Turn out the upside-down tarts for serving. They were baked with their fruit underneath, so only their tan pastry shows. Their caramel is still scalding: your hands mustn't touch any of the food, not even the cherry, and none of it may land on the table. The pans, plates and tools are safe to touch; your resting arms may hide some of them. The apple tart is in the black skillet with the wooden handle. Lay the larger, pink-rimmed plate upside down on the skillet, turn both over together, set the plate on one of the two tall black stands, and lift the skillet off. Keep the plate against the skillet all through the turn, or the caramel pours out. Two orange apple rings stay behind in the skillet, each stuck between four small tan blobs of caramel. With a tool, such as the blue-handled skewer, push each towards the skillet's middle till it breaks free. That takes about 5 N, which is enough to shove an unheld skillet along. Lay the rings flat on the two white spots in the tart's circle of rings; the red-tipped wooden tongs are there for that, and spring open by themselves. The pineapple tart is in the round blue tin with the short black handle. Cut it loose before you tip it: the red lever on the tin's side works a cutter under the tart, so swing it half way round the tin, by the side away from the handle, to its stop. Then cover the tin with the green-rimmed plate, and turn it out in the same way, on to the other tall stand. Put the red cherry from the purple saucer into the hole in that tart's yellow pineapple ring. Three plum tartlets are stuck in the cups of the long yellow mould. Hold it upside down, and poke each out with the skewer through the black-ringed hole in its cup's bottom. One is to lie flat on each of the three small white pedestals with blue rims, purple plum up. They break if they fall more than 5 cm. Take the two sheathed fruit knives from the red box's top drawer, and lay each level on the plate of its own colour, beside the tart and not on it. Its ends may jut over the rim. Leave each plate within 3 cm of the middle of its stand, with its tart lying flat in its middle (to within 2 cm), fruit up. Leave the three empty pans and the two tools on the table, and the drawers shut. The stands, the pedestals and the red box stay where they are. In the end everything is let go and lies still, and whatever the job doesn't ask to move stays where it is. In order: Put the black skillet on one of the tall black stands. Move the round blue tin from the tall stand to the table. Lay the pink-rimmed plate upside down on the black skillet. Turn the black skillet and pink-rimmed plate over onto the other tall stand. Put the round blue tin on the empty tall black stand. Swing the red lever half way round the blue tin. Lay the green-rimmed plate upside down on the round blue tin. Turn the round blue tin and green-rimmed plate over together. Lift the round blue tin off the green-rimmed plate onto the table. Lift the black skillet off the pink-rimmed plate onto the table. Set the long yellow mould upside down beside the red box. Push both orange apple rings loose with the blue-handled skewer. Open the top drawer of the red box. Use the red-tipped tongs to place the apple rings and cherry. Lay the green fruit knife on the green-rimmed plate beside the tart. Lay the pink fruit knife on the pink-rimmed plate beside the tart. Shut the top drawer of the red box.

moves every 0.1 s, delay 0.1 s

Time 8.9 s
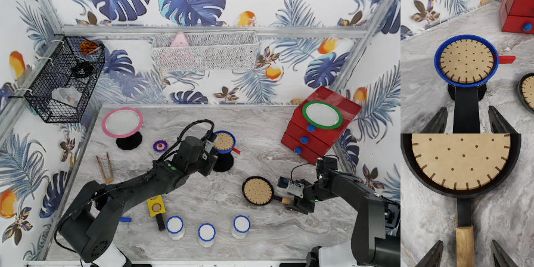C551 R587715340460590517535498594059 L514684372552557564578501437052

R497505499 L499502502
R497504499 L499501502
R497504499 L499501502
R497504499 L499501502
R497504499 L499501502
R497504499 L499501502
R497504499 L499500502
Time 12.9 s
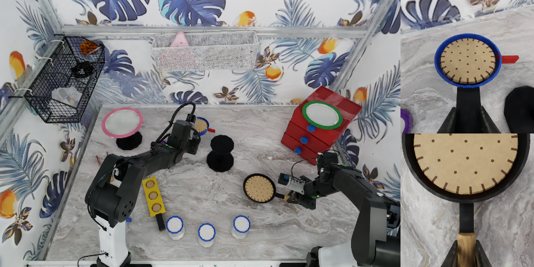C551 R586709339459590512534503594020 L494698401525562574594501467027

R500492502 L490519516507494497490
R500495501 L492513513507495497490
L493509511507495497490
L494506509507496497490
L494502508506497497490
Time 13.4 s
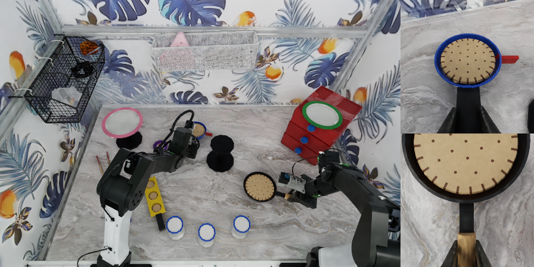C551 R586707340459590514534501594020 L493710404523561576596501470027

L494501506505497498490
L494500506505497498490
L494502505504497498490
L494503504504497498490
L493504503503497498490
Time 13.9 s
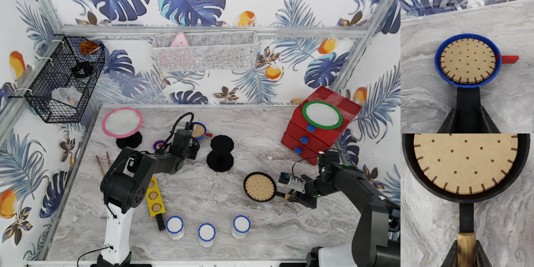C551 R586707340459590514534501594020 L493713405523560577596501471027

L493504503504497498490
L494503503504497498490
L493502503503497499490
L493501502502497499490
L493500501502497499490
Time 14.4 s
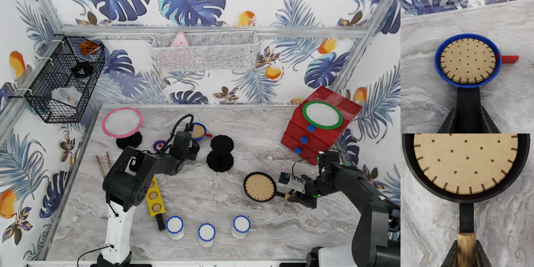C551 R586707340459590514534501594020 L493714406523558578596500471027

L493500501502497499490
L493500501502498499490
L493500501502498499490
L493500501502498499490
L493500501502498499490
L493500501502498499490
L494500501
L496499501
L498499501
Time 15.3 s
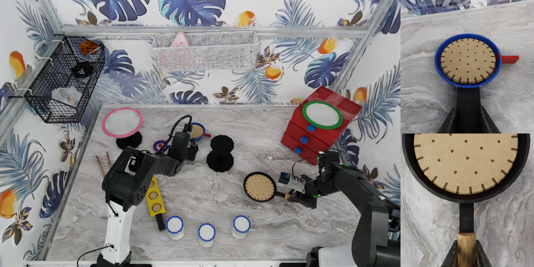C551 R586707340459590514534501594020 L492715406523557579596500472027

hold
hold
L500499500500499500525
L500499500500499500525
L500499500500499500522
L499502498
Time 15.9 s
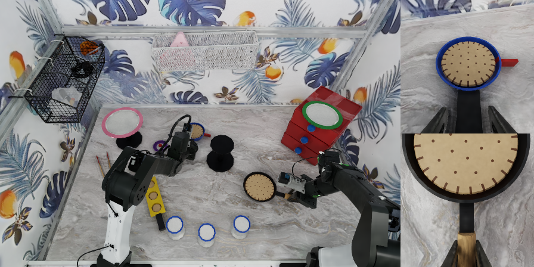C551 R586707340459590514534501594020 L491713407523555580596500473051

L499504498
L500504497
R500493500 L498500491
R500485500 L496496485
R499475500 L494491478
R497467501499501500490 L494481475
R491462502499504500490 L492472478501500505500
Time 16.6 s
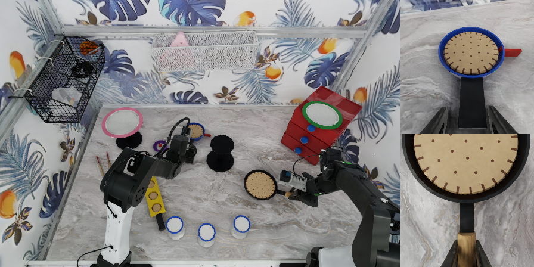C551 R586702340459590516534499594020 L489715403521558579596500474051

R484461502497506501490 L489472479501499509500
R482465500496507501490 L487480481500499512500
R480467503495510501490 L485489483498499515500
R478468505495513500490 L485495485498499518500
R476467508496514500490 L484497487497499520500
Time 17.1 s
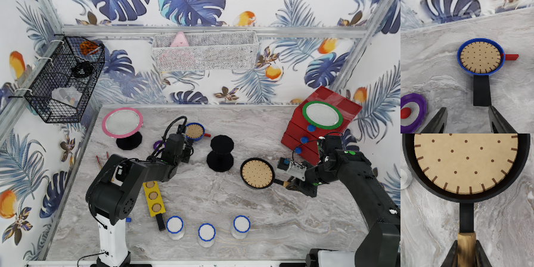C551 R578686343458589518538500592020 L483706399513556582597510478051

R485475508497513498490 L488497488498500516500
R485477510497515498490 L487495489498500516500
R482478513498517497490 L487493489498500517500
R476475517499518497490 L485492489499500519500
R484481517500516497490 L488492490498500516500
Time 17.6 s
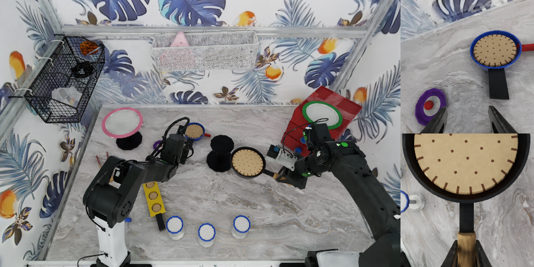C551 R568677345458589520547502588020 L478705398502556582595525480051

R483486521499518497490 L488492490498500516495
R479491524498520497490 L487492489498500518495
R471490528499521496490 L485490490499500519500
R478491526502518497490 L489491490499500516500
R479496529504520497490 L488491490499500516500
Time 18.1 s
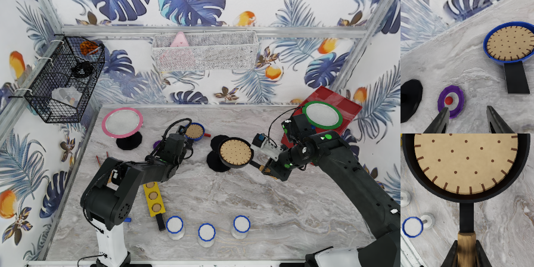C551 R556671348462590521559506580020 L473703397491555583589542483047

R476501533505521497490 L486492489499499518500
R468503539506523497490 L484491489499499520500
R475500536507518498490 L489491490499500515500
R483507535509517499490 L486488491499499518495
R488516533510515499490 L482485491500499521495
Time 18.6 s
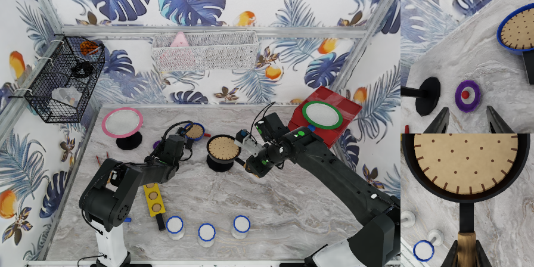C551 R544674351468592523572508569020 L468701396479552583581557485046

R492514530510512499490 L477482491501498526495
R494512525508509498490 L474481491501497528500
R498504523508507498490 L473479492502497529495
R499499523509505498490 L473478493503497529500
R499499521509504498490 L473477493503497529500
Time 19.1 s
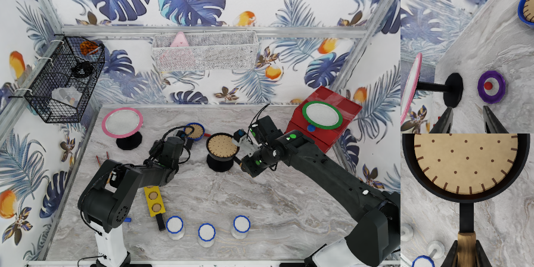C551 R542678354469591527578508563020 L459698394462541583558580487037

R500500520508504497490 L472475494503496529500
R500500520508504497490 L471475495503495529500
R500500520508504497490 L471477495503495528500
R500500520508504497490 L480483496502497521500
R500500520508504497490 L482488497501497520500
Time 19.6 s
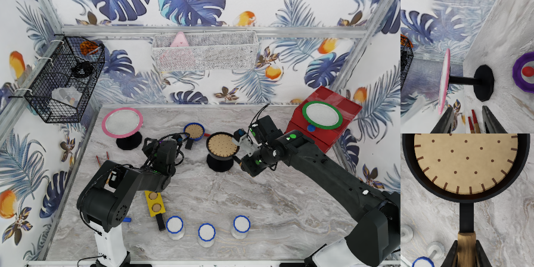C551 R542678354469591527578507562020 L449691392449522583531595494037

R500500519508503497490 L485491497500498519500
R500500519508503497490 L485494496499498518500
R499500519508503497490 L488495497498498514500
R500500519508503497490 L491494498499498512500
R500500519508503497490 L492495498499499511500
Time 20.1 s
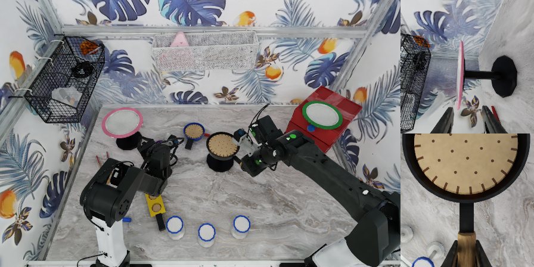C551 R542678354470591527578507562020 L444688392444511582515599497037

R500500519508503497490 L491499497498499512500
R500500519508503497490 L490500497498499512500
R500500519508503497490 L491499497498499512500
R499500518507503498490 L494499498498499509500
R499499514506503499490 L497500498498500507500
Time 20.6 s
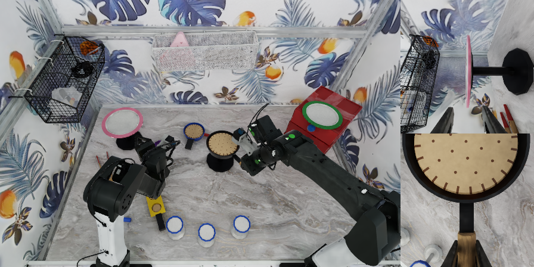C551 R542678356472591531579504562020 L440686392442502581502600499037

R500498509504502499490 L499501499498500504500
R500497506503501500490 L500504499497500503500
R500498504 L500506499496500503500
R500498504 L500507499496500502500
R500498504 L500507499496500502500
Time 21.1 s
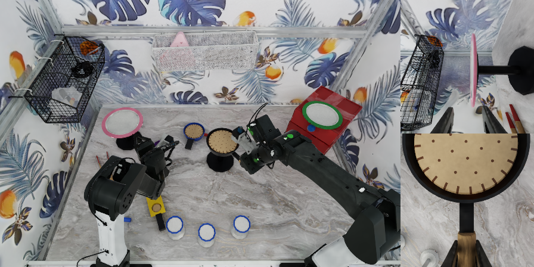C551 R542678358472590533579502561020 L440684392441500581500600500037

R500498503 L500507499496501502500
R500498503 L500508499496501502500
R500499503 L500507499496501502500
R501499503 L500507500496501502500
R501499502 L501507500496501502500
R501499502 L501507500496501502500
R501499502 L501507500496501502500
R501499502 L501507500496501502500
R501499502 L501507500496501502500
R501499502 L501507500496501502500
L501507500496501501500
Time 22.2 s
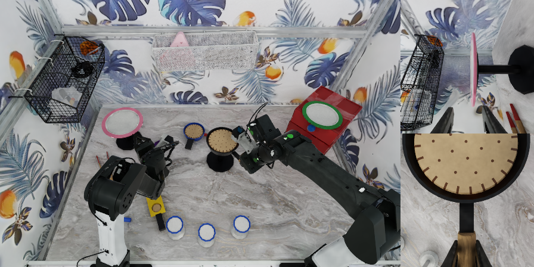C551 R542678358472590534579502561020 L440684391441500581499600500037

L500506500497500501500
L500505500
L500504500
L500504500
L500503500
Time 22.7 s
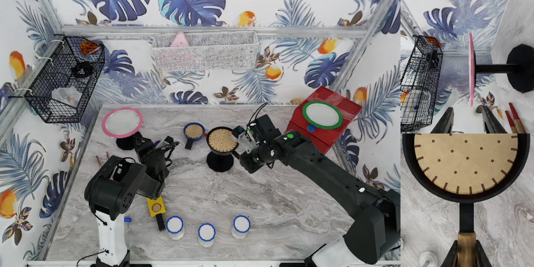C551 R542678359472590534579501561020 L440685391441501581499600498037

L501503500
L501503500
L501503500
R500506500499501500490 L495504507499499500500
R500511501 L490505512499498500500
R500515501498501499490 L487504516500497499500
R500515501 L489499517502497499500
R499513502 L493496516503498498500
R499512502 L496496514503499498500
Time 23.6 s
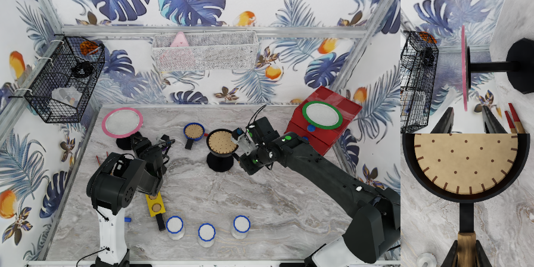C551 R542681359473590533579501561020 L435688395437502578499600497037

R500511502 L496496512502499498500
R500509501 L498496509
R500509501 L498497509
R499509501 L497497510503500498500
R500510501 L496497511503499498500
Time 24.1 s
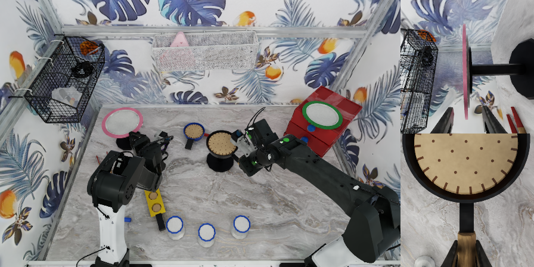C551 R542684359473590534579501561020 L433688397435502576499600497037

R500509500 L498497509503500498500
R500507500 L500495507503501498500
R500505500 L502495505503501498500
R500504500 L502495505503501498500
R500504500 L502495505503501498500
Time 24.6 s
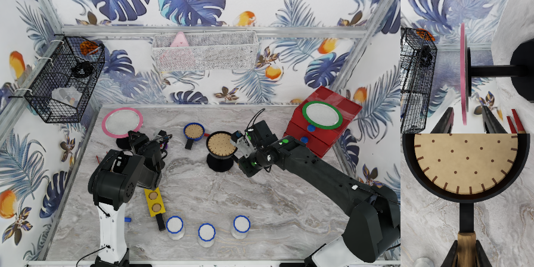C551 R542685359473590534579501561020 L432688398435501576499600497037

R500504500 L502495505503501498500
R500505500 L502495505503501498500
R500505500 L501496504
R500504500 L501498502
R500505500
R500505500
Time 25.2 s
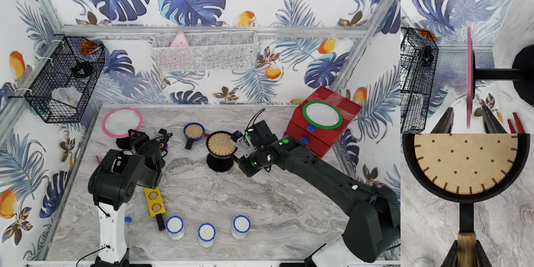C551 R542685359473590534579501561020 L432687400435501576501600500037

R500505500
R500504500
R500504500
R500504499
R501502499
R501502500
R501502499
R500502499
R500502499
R500502499
R501502499
R501502499
R501502500
R500502499
R500502499499500500537 L500500500500500500463
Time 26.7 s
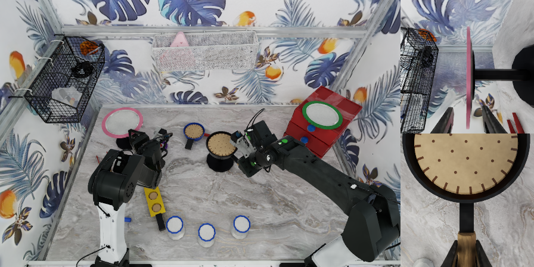C551 R542685359473590533580502561020 L432687400435501576501600500037

R500502499499500500537 L500500500500500500463
R501503499499500500528 L500500500500500500486
R503505495497500499500
R504506493496500498500
R504507491495500498500
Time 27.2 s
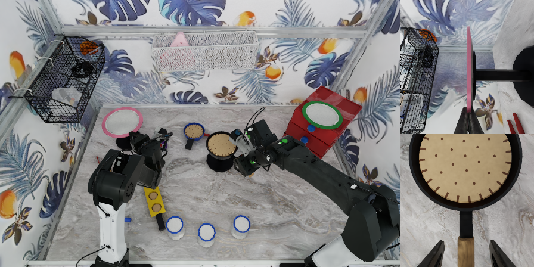C551 R541684361471588537580501561055 L432687400435500576501600500003

R504507491495500497500
R506501489495500497500 L500494500
R509494486495500497500 L500486500
R512488484495500497500 L502475499501500499497
R513481481495500497500 L503465498502501498497
R520473479497501499500 L511457496509503491497
R527469478499503500500 L518451493515505486497
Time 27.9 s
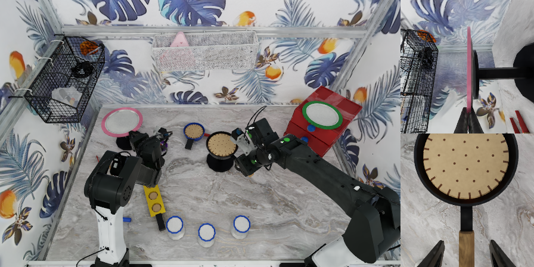C551 R542681360471589536580501560055 L432684399435503576501600497004

R539476480502505502500 L522455492518506482497
R545486484505507504500 L525463492518507481497
R541499485504506503500 L522474492515506484497
R538506490506506504500 L520477491514505483497
R536506496509505505500 L520477490515505482497
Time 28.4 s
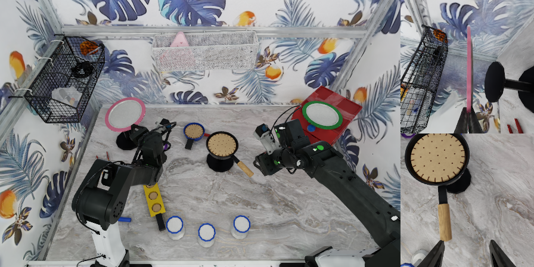C551 R558672357472582549587501549055 L439673398440503580521597512004

R530505497508504505500 L518476490514505484497
R531501499510504506500 L520474488516505482497
R530499501512504507500 L522474487516506480497
R519502498508501505500 L525473486517507478497
R508500498504498503500 L526472485518507476497
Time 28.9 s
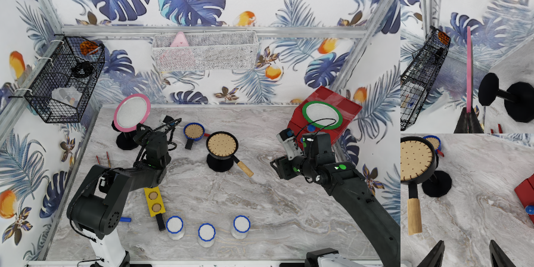C551 R574674357474572564593501537055 L447668395446503584542588523004

R495500498501495501500 L525473485518507475497
R495503495499496500500 L524475485517507474497
R496505494498497500500 L524477485516507474497
R497506494497497500500 L524478485516507474497
R498506493497497500500 L525479485515507474497
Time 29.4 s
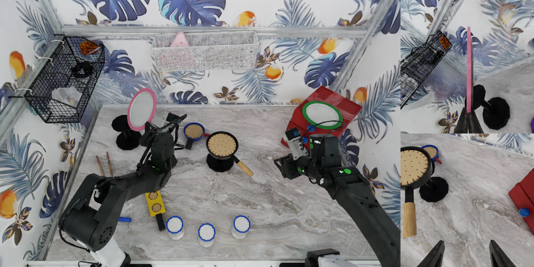C551 R574672358471569566592501538055 L455662392454503589564570531004

R498507493497497499500 L524480485515507473497
R498507493497497499500 L523480485514507473497
R498507493497497499500 L523480485514507472497
R498507493497498499500 L523481485513507472497
R498507493497498499500 L524481485513507472497
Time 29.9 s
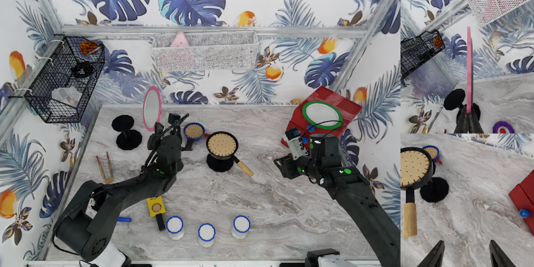C551 R573672358471569566592501539055 L466658388463504593586540532004

R498507492496498499500 L524482485513507472497
R498507492496498499500 L524482485513507472497
R498507492496498499500 L523482485512507471497
R498507492496498499500 L523482485511507471497
R498507492496498499500 L522483485511507471497
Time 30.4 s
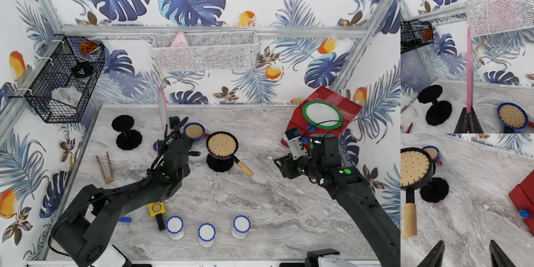C551 R573672358471569566592501539055 L475657384472504596595511528004

R499508493496498499500 L523484485510507471497
R500507493497498499500 L523485485510507471497
R500505495 L523485485509507470497
R500504496 L523486485509507470497
R499504496 L523487485509507470497
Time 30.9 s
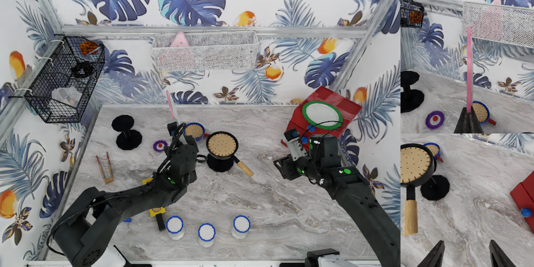C551 R573673357471570565592501540055 L485657380482504598595475519004

R499504496 L523488486508507470497
R500504496 L523489486508507469497
R500504496 L524491486507507469497
R500504496 L524493486506507469497
R500504496 L525496487505507470497
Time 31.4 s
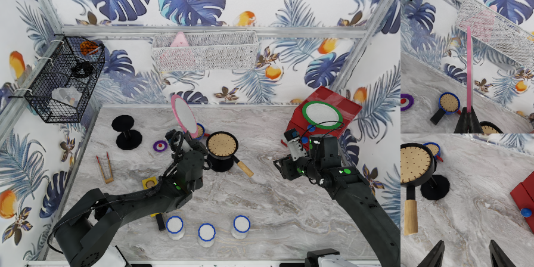C551 R573673357471570565592501540055 L493656376490504599584447511004

R499504496 L525499487505507470497
R500504497 L525502488504507470497
R500502498 L526503488504507470497
L525504487503508470497
L525504487502508471497
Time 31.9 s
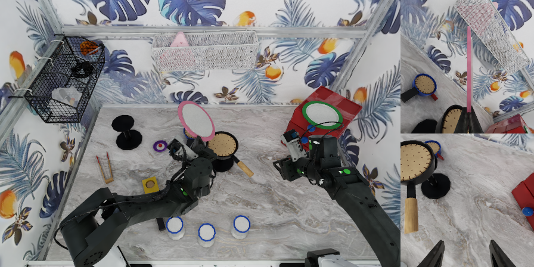C551 R573673357470571564591501541055 L503658372499503600562422503004

L525505486502508471497
L525506487501508470497
L525508486501508470497
L525508486500508470497
L525509486500507471497
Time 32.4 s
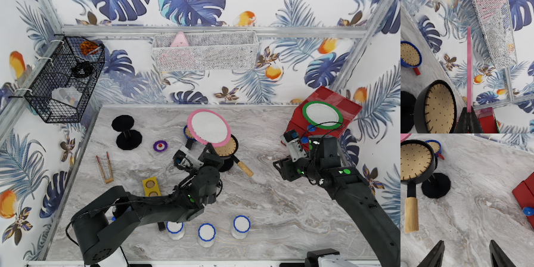C551 R573673357470571564591501541055 L512663368509503600533406500004

L523509487500507472497
L517505490500505477497
L511505492501504483497
L507504493502503488497
L505506494502502492497
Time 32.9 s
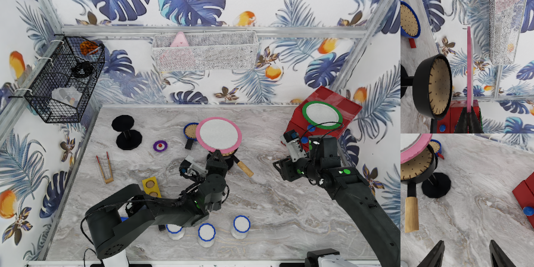C551 R573674357470571564591501541055 L518668366515503599509400502004

L505506494502502494497
L505503494502502495497
L505502493502502495497
L504503493502502495497
L504504493502502496497
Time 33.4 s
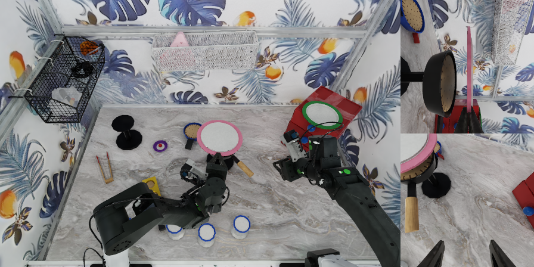C551 R573674357470571564591501541055 L519673365516502599503400502004

L503501494502502497497
L503498495502502497497
L503495495502502497497
L503495495502501498497
L503496495
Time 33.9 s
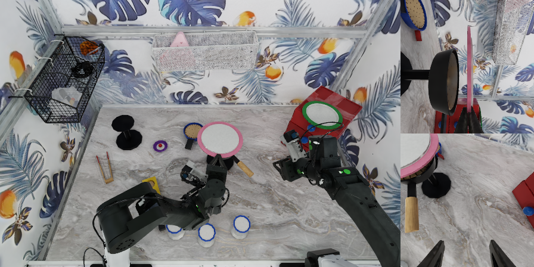C551 R573674356470571564591501541055 L519674365517502599502400502004

L502496495
L503496495
L503496495
L503496495
L502495495
L502495495
L502496496
L501496497
L501497497
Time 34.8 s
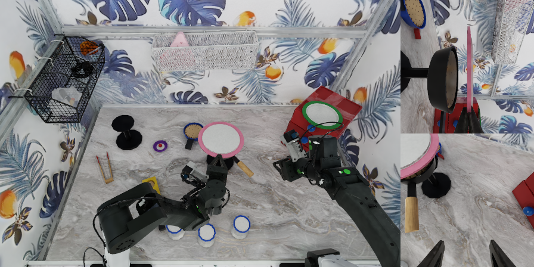C551 R573674356470571564591501541055 L520674365518502598501400502004

L501497497
L501497497
L501497497
L501497497
L500498497
L500499498
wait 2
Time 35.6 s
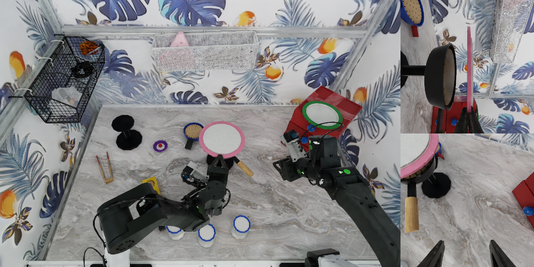C551 R573674356470571564591501541055 L521673364518500598500400501004

hold
hold
L500507500
L502512500
L503515501
L502513500500501500497
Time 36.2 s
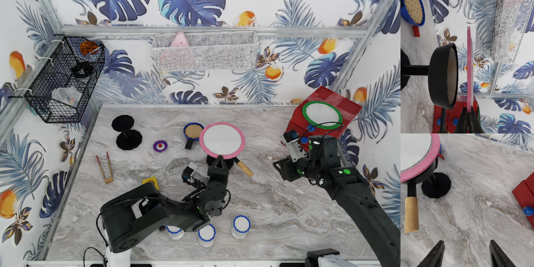C551 R573674356470571564591501541055 L521675364519501598501400501004

L501509500
L500506500
L501504501
L501505501
L500506501
